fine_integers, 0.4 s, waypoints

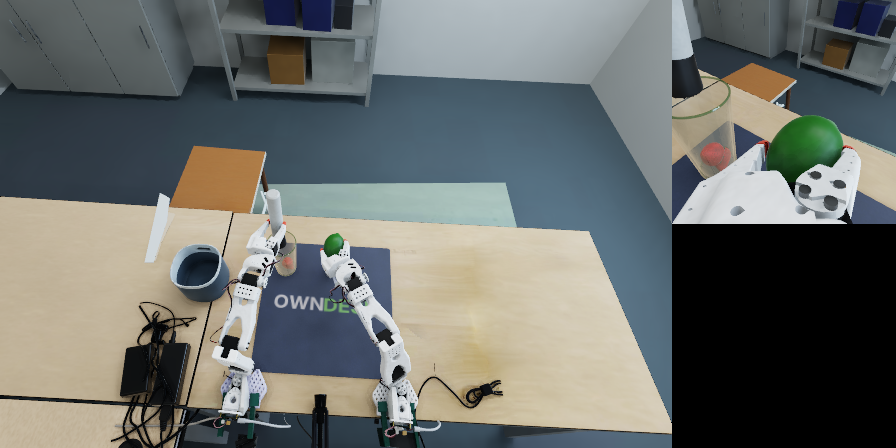R 321 -2 155, 79 46 -41, 52 -85 6, 58. L 330 131 249, 99 -17 -2, 17 99 1, 30. Camera -138 -23 971, 55 0 -83, 5 -100 3
32123,-237,15511,-23415,-7032,-15466,5845,32973,13104,24915,1384,15829,-1282,3037

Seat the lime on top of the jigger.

32026,-21,15277,-23244,-6990,-15659,1790,32909,12877,24651,1503,15697,-1208,0
